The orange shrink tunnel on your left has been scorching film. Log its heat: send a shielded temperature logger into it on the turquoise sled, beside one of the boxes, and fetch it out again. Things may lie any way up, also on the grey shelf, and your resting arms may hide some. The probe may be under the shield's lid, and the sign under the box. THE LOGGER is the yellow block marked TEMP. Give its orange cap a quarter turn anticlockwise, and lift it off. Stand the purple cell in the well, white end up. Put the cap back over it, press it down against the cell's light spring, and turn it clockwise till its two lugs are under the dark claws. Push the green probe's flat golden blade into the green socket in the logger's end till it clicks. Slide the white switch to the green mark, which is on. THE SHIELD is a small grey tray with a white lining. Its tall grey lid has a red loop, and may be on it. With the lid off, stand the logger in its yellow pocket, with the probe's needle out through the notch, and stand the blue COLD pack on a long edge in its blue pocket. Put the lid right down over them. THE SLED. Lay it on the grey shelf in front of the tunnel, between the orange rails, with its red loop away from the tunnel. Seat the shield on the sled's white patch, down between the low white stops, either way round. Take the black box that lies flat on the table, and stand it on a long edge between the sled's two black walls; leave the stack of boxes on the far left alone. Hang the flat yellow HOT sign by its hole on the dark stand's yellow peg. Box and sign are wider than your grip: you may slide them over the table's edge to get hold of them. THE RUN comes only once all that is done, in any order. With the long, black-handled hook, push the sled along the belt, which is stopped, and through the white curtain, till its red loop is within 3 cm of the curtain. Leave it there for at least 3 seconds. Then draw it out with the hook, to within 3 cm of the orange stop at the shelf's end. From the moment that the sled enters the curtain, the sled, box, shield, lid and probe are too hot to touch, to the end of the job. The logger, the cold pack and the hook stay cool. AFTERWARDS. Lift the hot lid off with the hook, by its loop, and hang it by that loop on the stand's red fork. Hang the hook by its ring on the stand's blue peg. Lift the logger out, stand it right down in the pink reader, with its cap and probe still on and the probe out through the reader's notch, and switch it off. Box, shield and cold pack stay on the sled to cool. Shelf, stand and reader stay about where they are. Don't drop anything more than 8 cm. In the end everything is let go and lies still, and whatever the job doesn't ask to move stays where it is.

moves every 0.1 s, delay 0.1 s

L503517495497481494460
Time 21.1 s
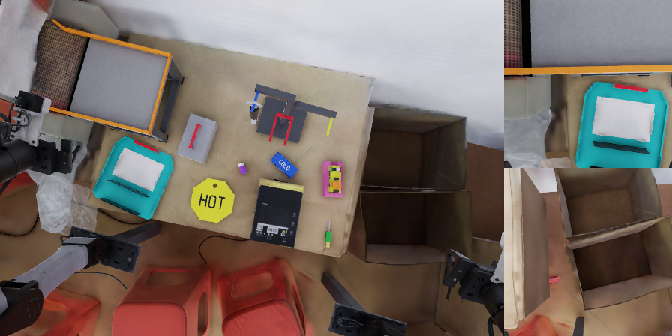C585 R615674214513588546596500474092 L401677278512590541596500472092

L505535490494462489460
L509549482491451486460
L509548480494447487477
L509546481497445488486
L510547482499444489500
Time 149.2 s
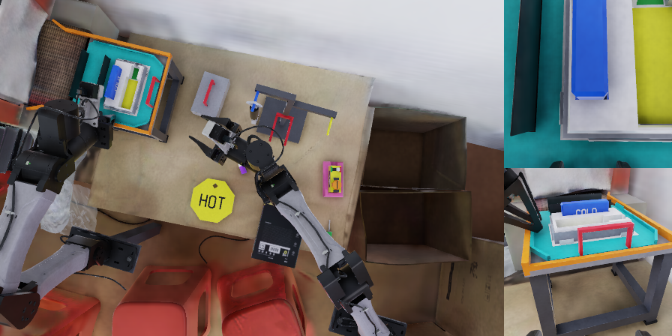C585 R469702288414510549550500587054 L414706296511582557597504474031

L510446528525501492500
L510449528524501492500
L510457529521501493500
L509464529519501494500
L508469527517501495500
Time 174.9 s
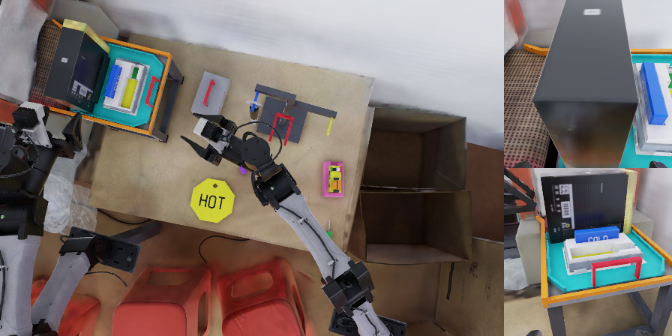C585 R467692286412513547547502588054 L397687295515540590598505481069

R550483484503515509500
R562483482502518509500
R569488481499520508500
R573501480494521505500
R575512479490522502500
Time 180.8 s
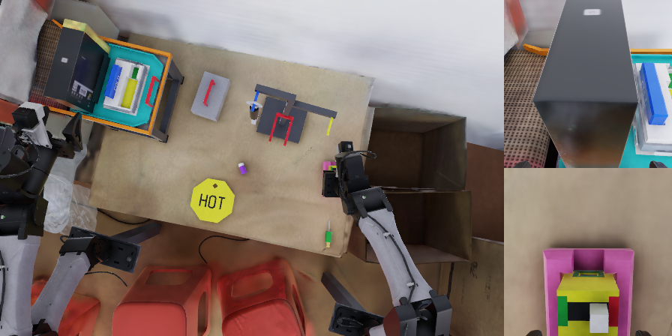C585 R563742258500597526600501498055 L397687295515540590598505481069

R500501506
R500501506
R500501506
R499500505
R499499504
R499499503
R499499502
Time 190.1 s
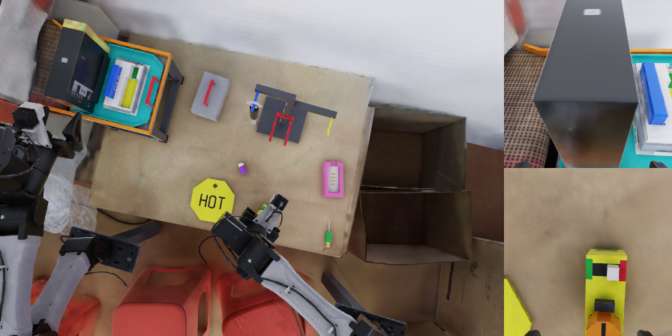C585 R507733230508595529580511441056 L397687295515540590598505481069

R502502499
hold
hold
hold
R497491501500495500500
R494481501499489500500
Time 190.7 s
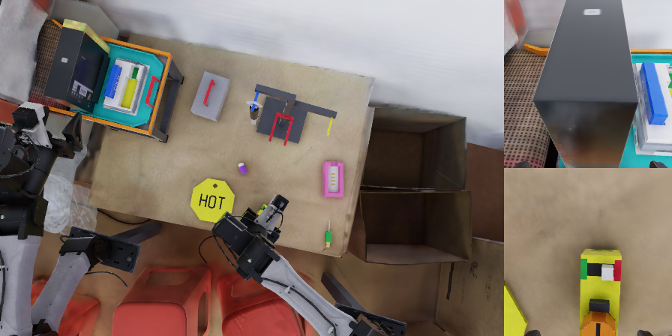C585 R508733229509596528580510441056 L397687295515540590598505481069

R488472517503478502486
R481466534506468504486
R477474543509461504492
R476483551512457504500
R475500552514456502500
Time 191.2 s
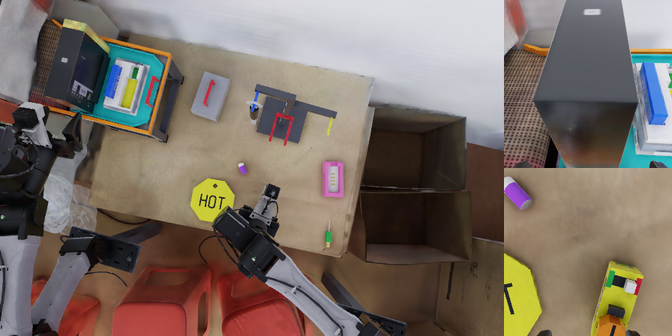C585 R506726236503595532593509465043 L397687295515540590598505481069

R470510552517454502500
R471523549518456499500
R473533547518457497500
R477538543515464497500
R481544539512470497500
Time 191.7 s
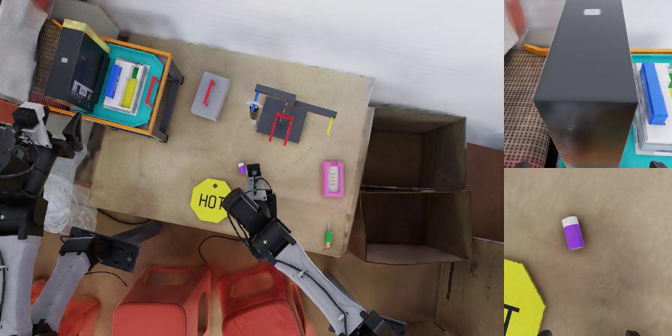C585 R503730250489589544599506514043 L397687295515540590598505481069

R484535529509480499500
R484522520507486501500
R483510515505491504500
R484506514504494505500
R485508511503496505500
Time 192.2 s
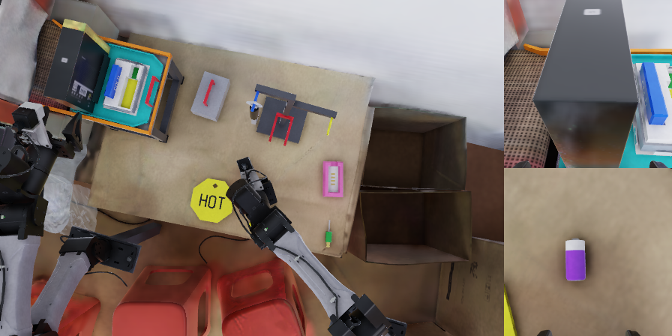C585 R502738256486587546595498532043 L397687295515540590598505481069

R486508511503497505500
R488507510502497504500
R491505509502498504500
R494500507502499503500
R496495507502500503500
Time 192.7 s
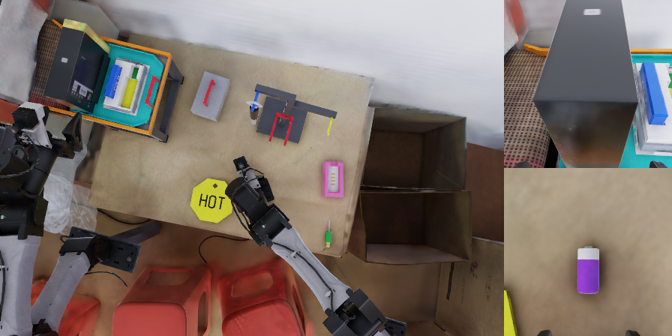C585 R499741257482587546593500536043 L397687295515540590598505481069

R497495504
R499496502
R499497501
R499497500
R500498500
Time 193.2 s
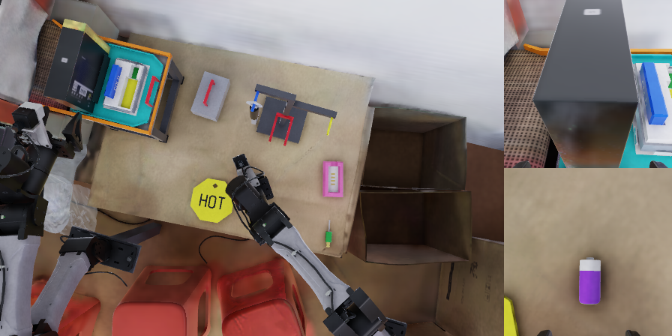C585 R498740258480586548593502536043 L397687295515540590598505481069

hold
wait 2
R499506503
R498512506499501499500
R498513506
R500516506
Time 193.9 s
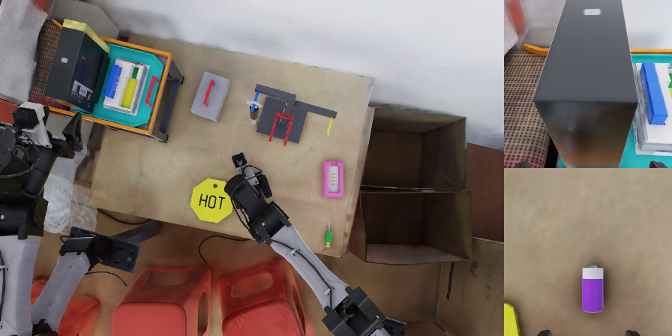C585 R497741260480585548593502536043 L397687295515540590598505481069

R501515505498502498500
R499513507
R499512506
R502510502
R503511502
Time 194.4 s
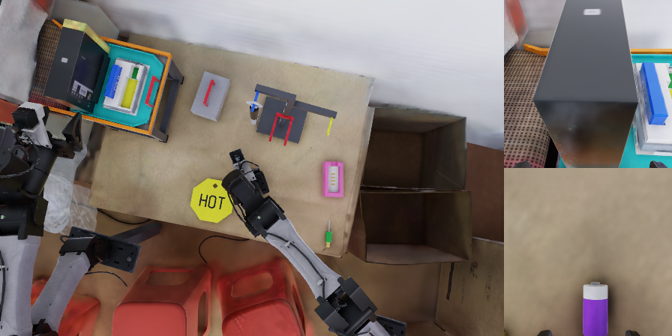C585 R496745262481586548594501535043 L397687295515540590598505481069

R502510503
R501511504
R501511504
R501508503
R501505502
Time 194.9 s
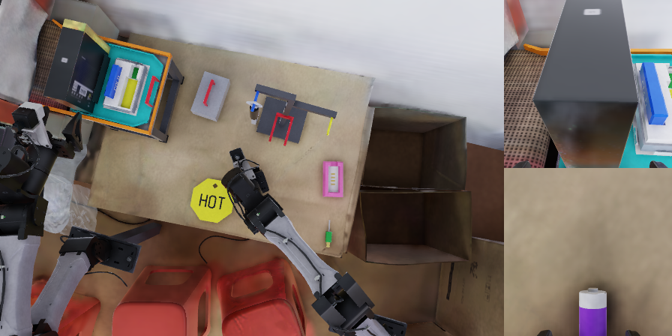C585 R496748263482587547594501535043 L397687295515540590598505481069

R500503502
R500503501
R500503501
R501503500
hold
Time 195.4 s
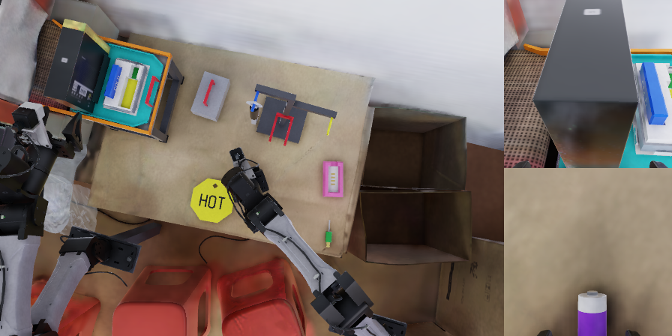C585 R496749263482587547594501535043 L397687295515540590598505481069

hold
R501501500499501499460
R501501500499501499460
R501501500499501499481
R502501498499500499487
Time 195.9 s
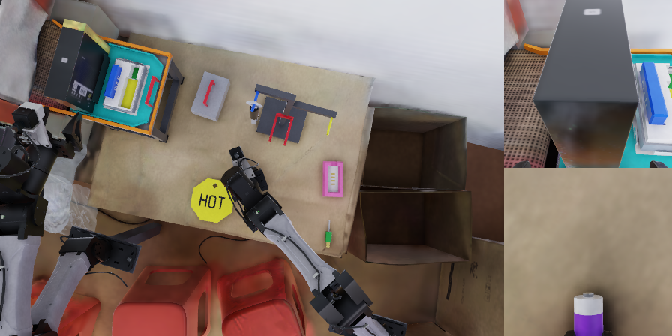C585 R496749264482586547594501534015 L397687295515540590598505481069

R503500498499500499487
R503500498499500499487
R503500498
R502500498
R502500498
R502500498
R502500498
R502501498
R502501498
R502500498
R502500498
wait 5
R504492496498500498490 L494495492500496498500
R506483493497500497490 L487489485501492496500
R503474491496496497490 L509490478502492489477
R498466490497491498490 L532494476503494482477
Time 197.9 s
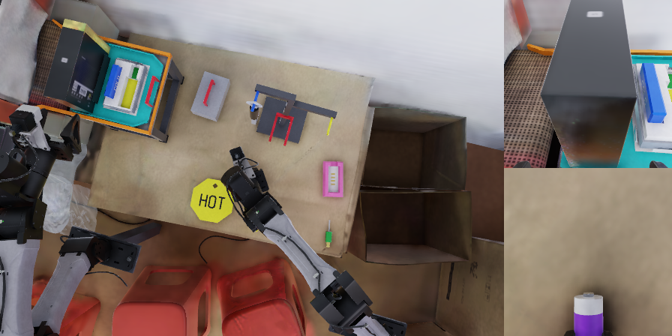C585 R497749263484588545594500534015 L396685293513538592599504484065

R493448476497479500490 L556505472502498475487
R487430462498467502490 L563512469501498471500
R484414453499459505490 L556508465501496467500
R483412447500454505490 L550500464502495464500
R484421444500453505490 L542493464502494460500
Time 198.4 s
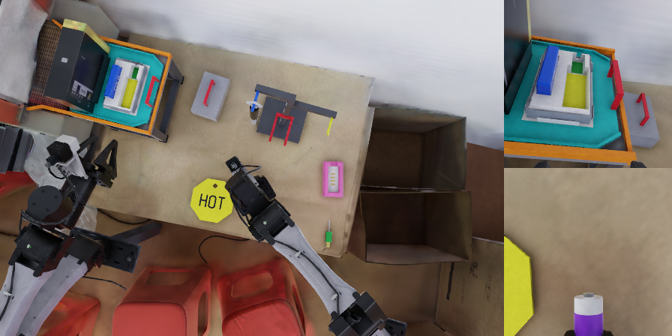C585 R499731253478592534583499556015 L423688277532532589594478474048

R484431440499452504490 L539491464501494457500
R481435441500453506490 L538490462497495454500
R480431444502455509490 L537489460494496451500
R480430453505462511490 L539488454489499447500
R479430461508467512490 L541489450485501445500
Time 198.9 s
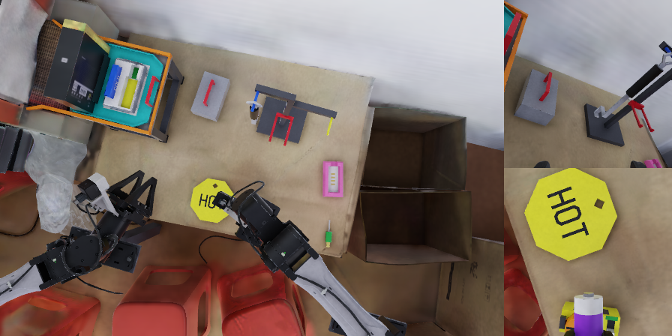C585 R497709235464592516546503589015 L446688256554517583571437467048

R482447473507477511490 L545494448479504448500
R485465481505484509490 L546498447475506450500
R487478486503489507490 L545499450473507454500
R487482490503492507490 L543498452472508457500
R486481492503493507490 L540500459475508465500
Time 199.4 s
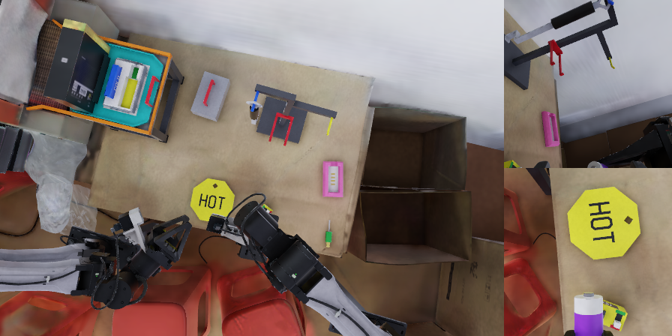C585 R496698229458590511529501596015 L468692231572505569527406479048

R485481493503494508490 L538501462478508472500
R487482495503495507490 L525494477483504478500
R490486497503497506490 L514487488488501483500
R494489500503498504490 L505483497492499487500
R496492503503500503490 L503487499495499491500
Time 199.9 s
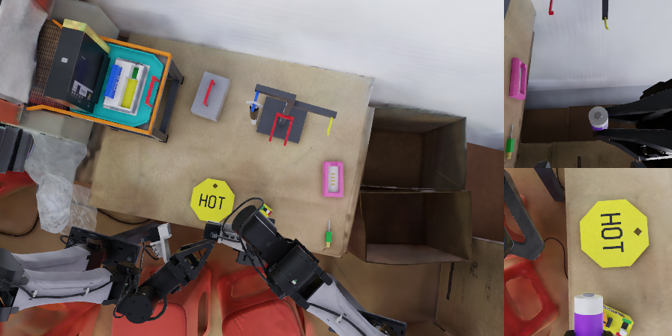C585 R493695226454588509524502597015 L479696219579502562505400497047

R496496504 L503490499497499494500
R497499504 L503492499498499496500
R498500503 L503494499
R499501502 L502498499
L501501499
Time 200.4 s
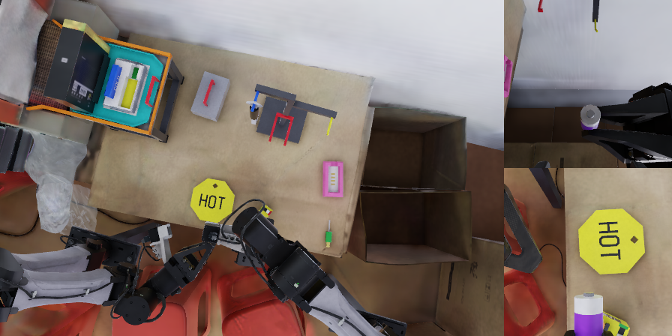C585 R492693227451587511523500597015 L480693219578499563498400500047

L500502499
R501502500
R501502500
R502502500
R502502500
R502502500
R502502500
R502502500 L505500508500497501500
R502502500 L509499514501495501500
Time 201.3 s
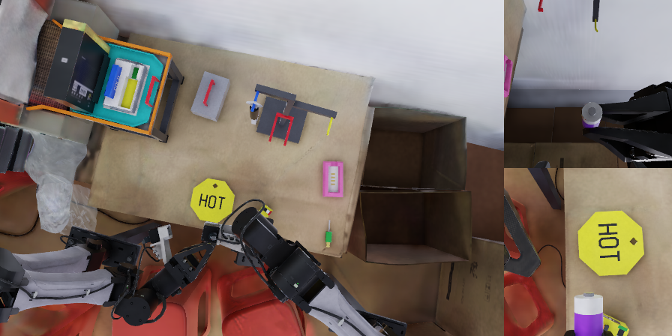C585 R492693227451586511523500597015 L480693219578499563498400500047

R502502500 L509499514501495501500
R502502500 L508500516501495501500
R501502500 L508498514501495501500
R501502501 L509497514501495500500
L509498512501496501500
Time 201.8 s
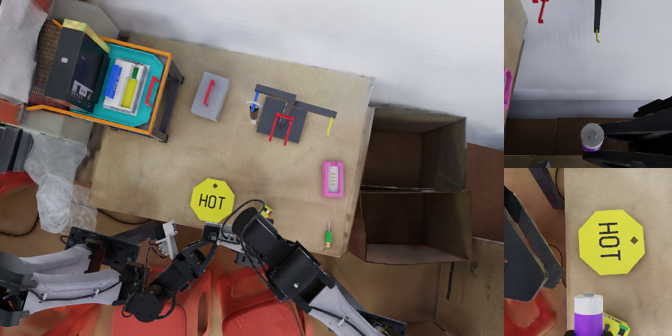C585 R492693227451586511523500597015 L484693223574500567500400500047

L505499510
L504499509501497501500
L505500509
L506501510501497501500
L506500511501497501500
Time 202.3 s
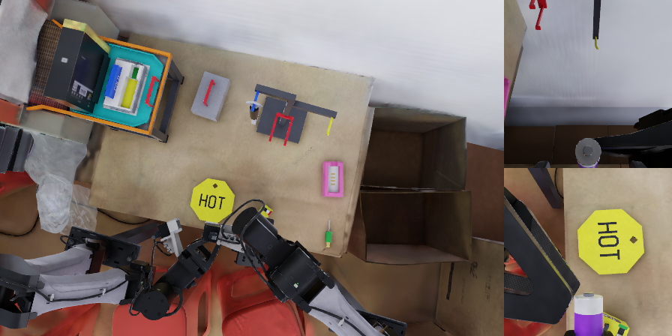C585 R492693227451587512523500597015 L486692226571500570500400500047

L504500508
L503499506
L501499504
L501499504
L501498504
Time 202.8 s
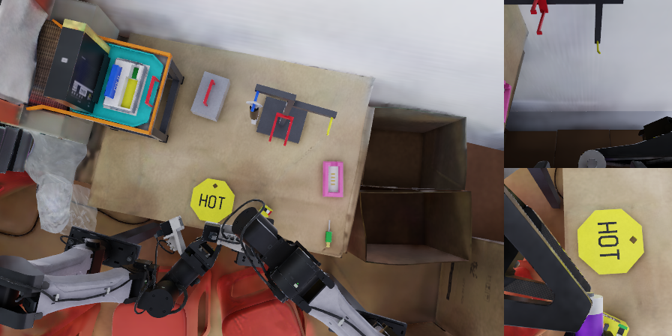C585 R492693227451587512523500597015 L487693227570500571501400500047

L501498504
L501499503
hold
hold
L501500500500500501460
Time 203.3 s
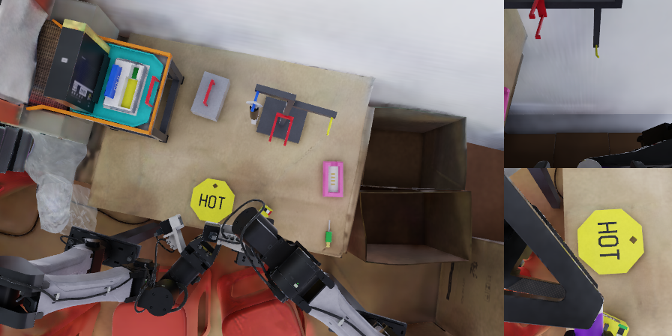C585 R492693227451587512523500597015 L487692228569500572500400499047

L500500500500500501460
L500500500500500501473
L500500500500500500486
L500500500500500500486
L500500500500500500486
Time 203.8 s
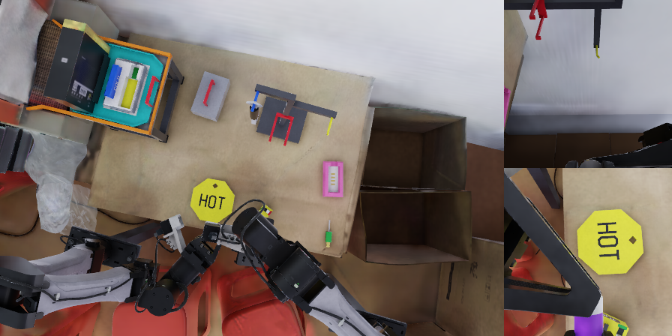C585 R492693227451587512524500597015 L487693228569500572501400499015

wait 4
R500501500499499500522
R500501500499499500522
R500501499499499500519
hold
hold
hold
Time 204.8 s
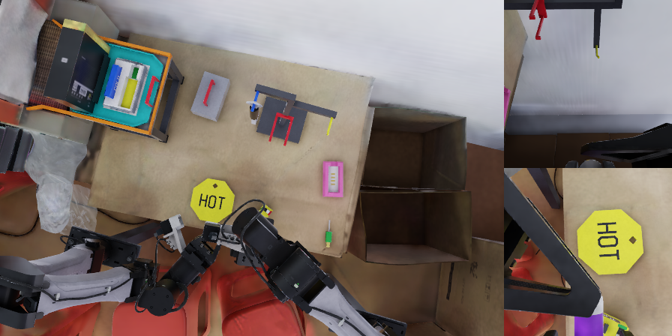C585 R492693227451587512524500597036 L487692228569500572501400499015

R505492499501500501500
R511483498502501502500
R515474496504502504500
R520465495505502505500
R518469495505502505500
R513478497503502503500
R508491497
R505498498
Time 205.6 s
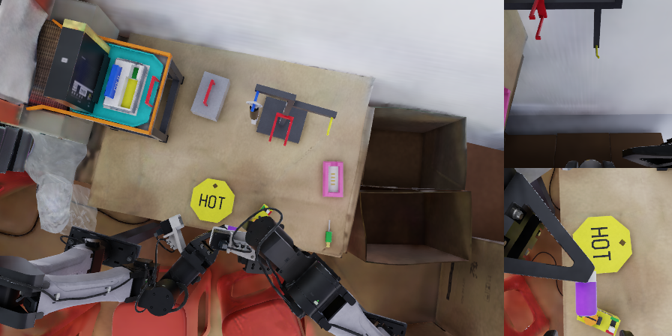C585 R496685226448583517525496597036 L487692228569500572501400499015

R505498498
R505498499
R504498499
R504498499
R503497499
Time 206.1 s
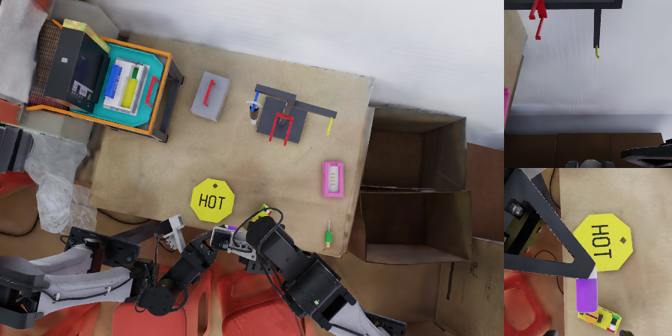C585 R496685226448584516526497597036 L487692228569500572501400499015

R502497499
R501496499
R501497500
hold
hold
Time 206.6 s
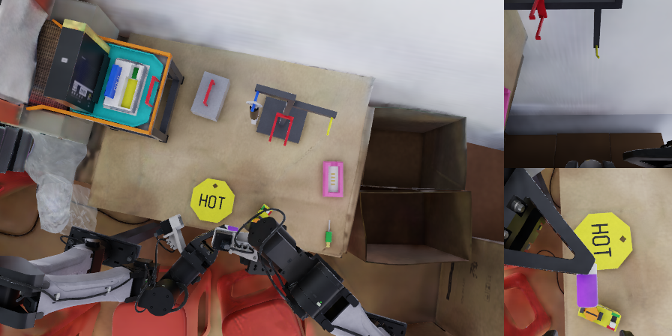C585 R497684226448584517526497597036 L487692228569500572501400499015

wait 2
L493508509509502520490
L485515518519504541490
R503517501492514497510 L477513527523505551490
R507533503484529494510 L472511528522506553490
R509547504479539492506 L472513527519508554490
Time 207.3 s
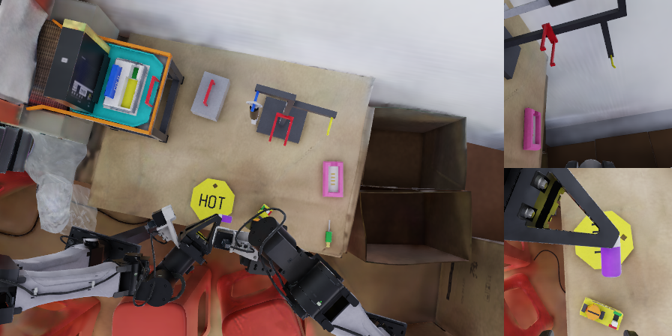C585 R498686225449585516531500595043 L482693236567509574529405485015

R509551505479542490500 L471515527517510555490
R508556507480543489500 L469515527514512556490
R506560508481544488500 L467514527511514555490
R506566506481544486500 L465513526506518555490
R505568504483543485500 L463513526503520554490
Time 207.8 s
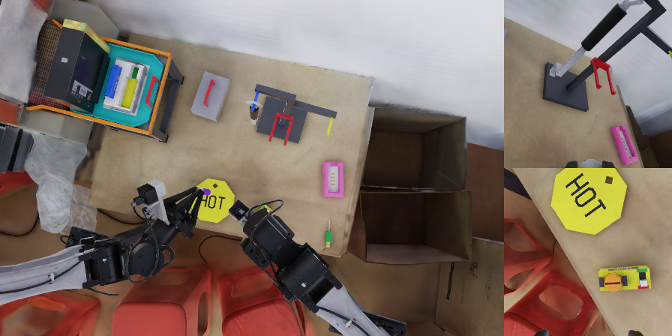C585 R503701226465593513572517567046 L472692252559533574574442467015

R505564503486541485500 L461512526498524552490
R506561502489539485500 L460512524494527551490
R504556502491533485500 L460511527488529547490
R502553501493527486500 L460512528483530543490
R501541501496518489500 L461507534482526533490
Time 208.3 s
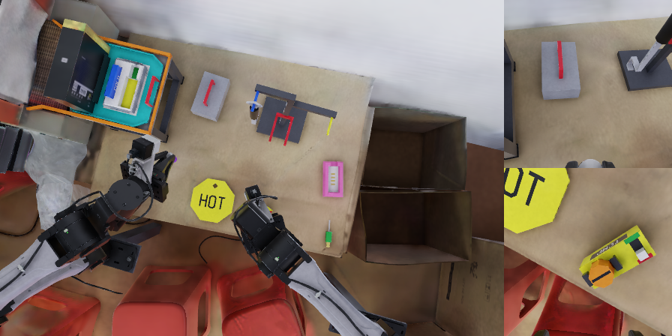C585 R506720226484598507596514525046 L455688272542564564588489454015

R500527500498510492500 L464500537483521524490
R500518501500505494500 L479503517487517514490
R499516501501503494500 L493506497491513508490
R499516501501501494500 L501510482493511504490
R499516501501501494500 L505506484494507502490
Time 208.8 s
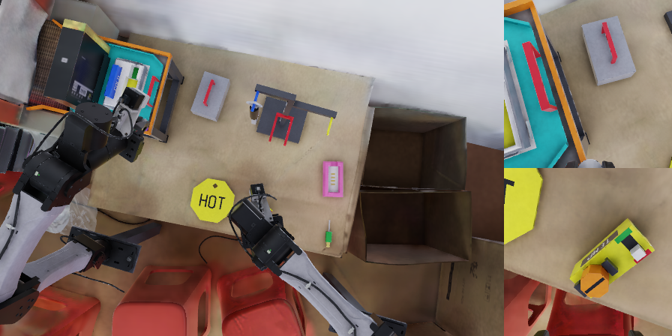C585 R506725226489599505599510513046 L443687288532581550582503442015

R499515500500500495500 L505503488496505500490
R499510501 L504502490497503500490
R499503502 L504501493498502499490
R499499502 L503500496
R499498502 L501499498
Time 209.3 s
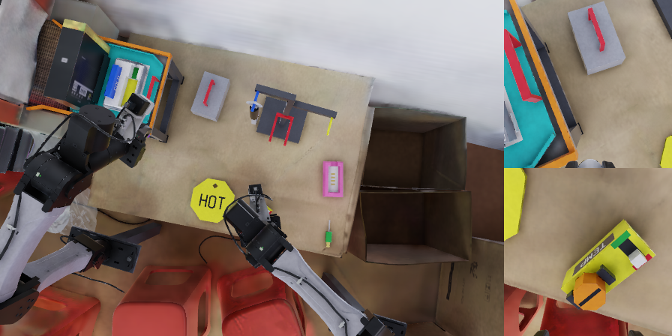C585 R507729226494600505599505512046 L444688285534583545578502438015

R498498501
R498498501
R498498501
R499498501
hold
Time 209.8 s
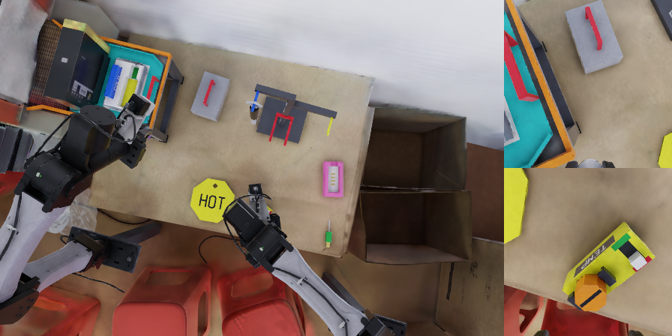C585 R506729226494600506599505512046 L444688284534583544578501438015

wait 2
R500508500498500499500
R500515500497500498500
R500514500497500498500
R500515499497500498500
R500511500
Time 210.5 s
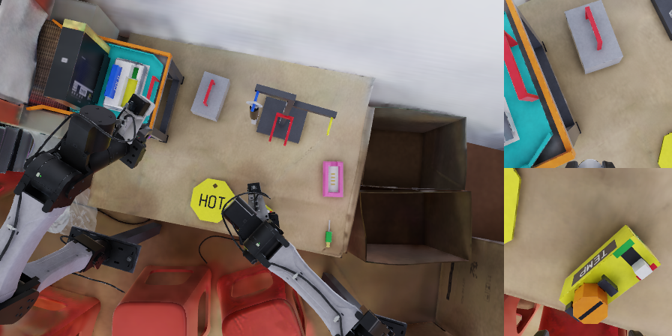C585 R506733226496600504599503512046 L444688284534583544578501438015

R500511500498500499500
R500511500
R501510499
R501509499498500499500
R501509499497500498500
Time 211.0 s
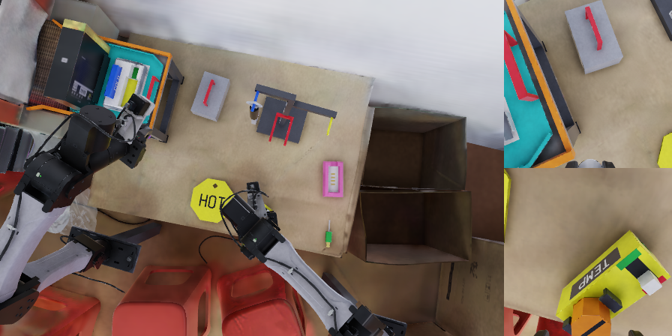C585 R506736227497600502599502512046 L444688284534583544578501438015

R502511498497500498500
R502510498497500498500
R503505497
R503503497
R503502498
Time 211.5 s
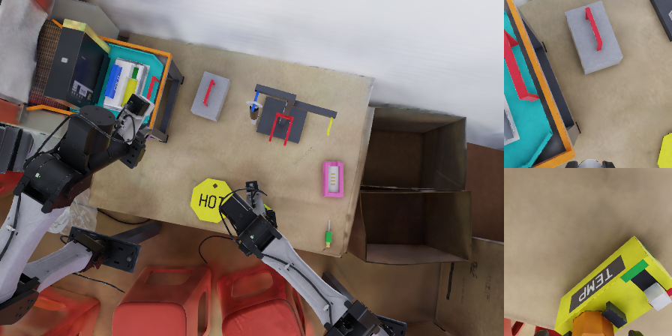C585 R505739227499600501599501512046 L444688284534583544578501438015

R503501498
R502501497
R503502497
R503501498
R502501498
R502501497
R502501497
R502500498
R502500498
R501500497
R501500497499500500460
R501500498499500500460
